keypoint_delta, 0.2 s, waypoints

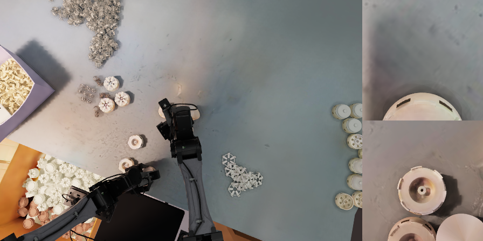R -36 806 91, -28 84 46, 86 1 51, 80. L -136 879 -137, 50 86 12, 28 -3 -96, 61. Camera 897, 0 99 10, 100 0 0

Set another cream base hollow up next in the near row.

R500500501504500500496500496 L498499500502500519503496500
